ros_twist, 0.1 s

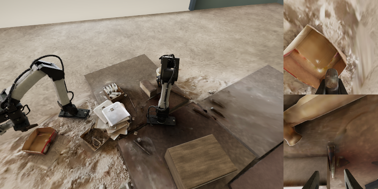R 272 -312 72, -12 12 -98, -76 -65 1, 37. L -204 494 122, -9 21 -97, 71 70 9, 15. Camera -529 -233 887, 65 6 -75, 10 -99 0

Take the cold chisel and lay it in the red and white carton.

right_twist: {linear: {x: 0.000, y: 0.000, z: 0.000}, angular: {x: 0.00, y: 0.00, z: 0.00}}
right_gripper: {position: 0.038}
left_twist: {linear: {x: -0.033, y: -0.060, z: -0.003}, angular: {x: -0.08, y: 0.01, z: 0.21}}
left_gripper: {position: 0.000}
